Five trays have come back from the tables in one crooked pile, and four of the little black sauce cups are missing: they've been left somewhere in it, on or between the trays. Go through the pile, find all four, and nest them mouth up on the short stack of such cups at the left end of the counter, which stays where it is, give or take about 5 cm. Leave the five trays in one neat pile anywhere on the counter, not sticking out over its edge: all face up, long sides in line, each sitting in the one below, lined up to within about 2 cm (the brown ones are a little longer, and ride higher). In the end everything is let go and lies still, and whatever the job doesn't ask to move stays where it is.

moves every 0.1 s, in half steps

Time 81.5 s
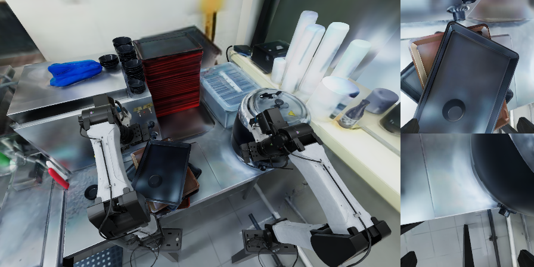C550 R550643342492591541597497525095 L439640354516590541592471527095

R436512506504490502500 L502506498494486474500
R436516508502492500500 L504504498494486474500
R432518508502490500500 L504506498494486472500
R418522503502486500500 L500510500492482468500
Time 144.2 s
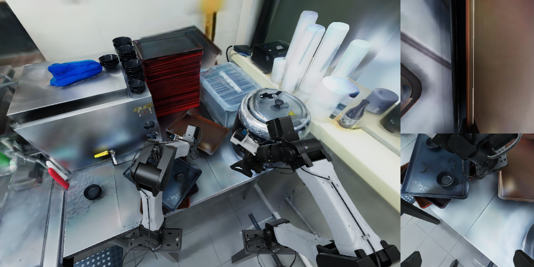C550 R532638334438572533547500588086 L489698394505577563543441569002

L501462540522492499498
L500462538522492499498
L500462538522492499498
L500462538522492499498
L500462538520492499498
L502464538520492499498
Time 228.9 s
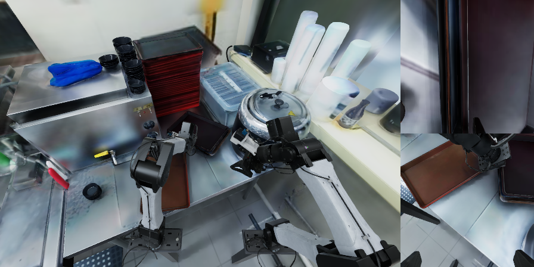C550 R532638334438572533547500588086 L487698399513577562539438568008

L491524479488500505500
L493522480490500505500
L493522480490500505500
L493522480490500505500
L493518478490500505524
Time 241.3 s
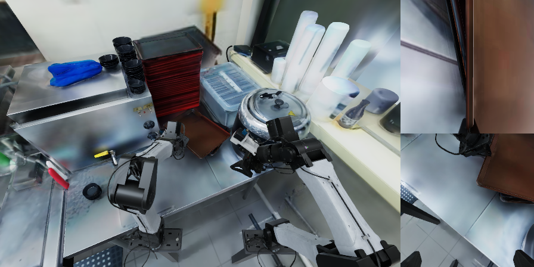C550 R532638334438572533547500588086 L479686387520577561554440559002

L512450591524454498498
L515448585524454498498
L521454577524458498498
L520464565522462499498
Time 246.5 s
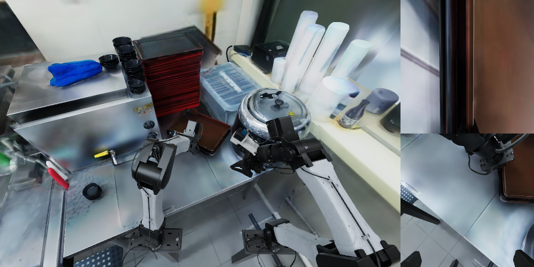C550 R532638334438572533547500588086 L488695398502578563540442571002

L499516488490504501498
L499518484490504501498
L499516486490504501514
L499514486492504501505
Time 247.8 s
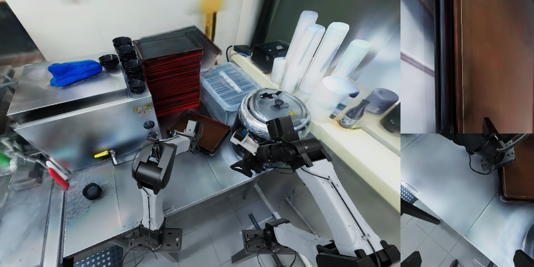C550 R532638334438572533547500588086 L488695399503577564540441570029

L479462455488504503500
L479438451492506503500
L472428440490506503514
L465436426482506505514
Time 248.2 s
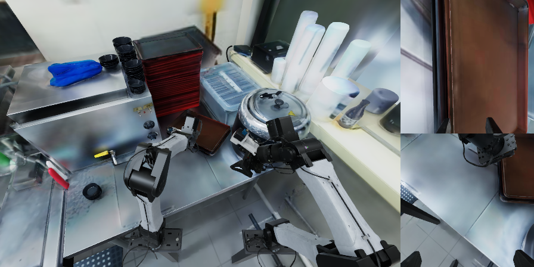C550 R532638334438572533547500588086 L486683396503576565540439569039

L465446430482504505524
L470450442486504503517
L481470457488506501509
L488482469490506501500
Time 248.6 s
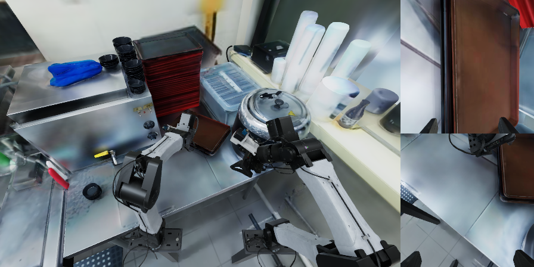C550 R532638334438572533547500588086 L483676391503577564540440569059

L492496474490506503500
L494500476490506503500
L495498478490506501500
L495498478490504501500
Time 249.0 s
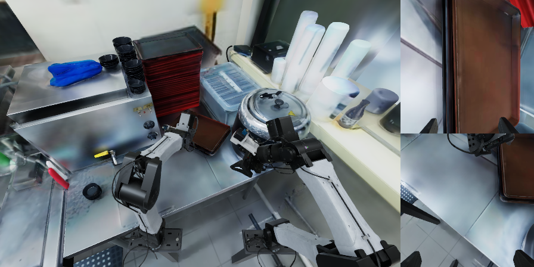C550 R532638334438572533547500588086 L483676390503577564541441570059

L495498480490504501500
L495496480492504501500
L497496482492504501500
L495498480492504501500
L495498480492504501500
L495498480492504501500
L495498480492504501500
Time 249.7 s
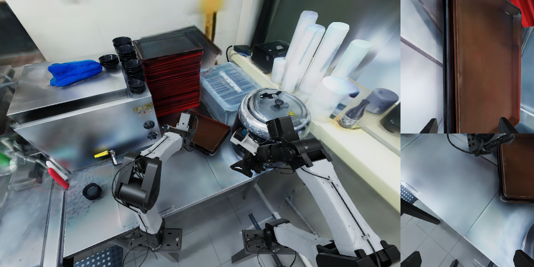C550 R532638334438572533547500588086 L483676390503578563541442570059

L495498480492504501500
L495496484494504500500
L497494488
L500496494
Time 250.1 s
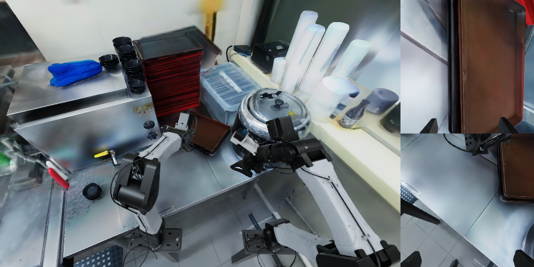C550 R532638334438572533547500588086 L482675388503579561541443571059

L502498496
hold
hold
hold
hold
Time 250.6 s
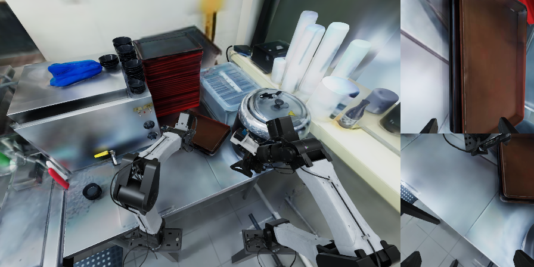C550 R532638334438572533547500588086 L482676388504579561542444571059

hold
hold
hold
hold
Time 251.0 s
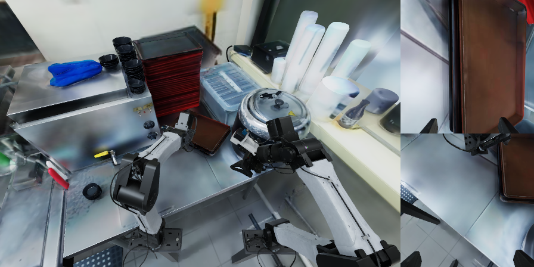C550 R532638334438572533547500588086 L482675388504579561542444571059

hold
hold
hold
hold
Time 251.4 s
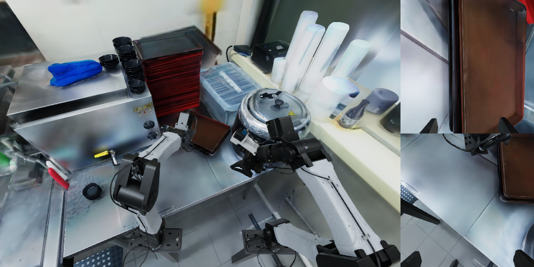C550 R532638334438572533547500588086 L482675388504579561542444571059

hold
hold
hold
hold
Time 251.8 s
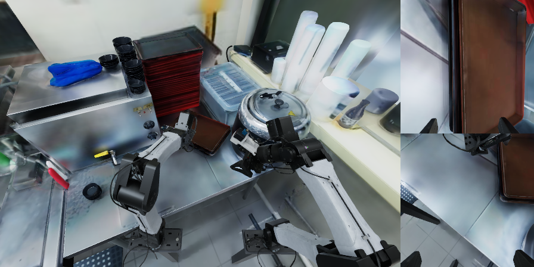C550 R532638334438572533547500588086 L482675388504579561542444571059

done
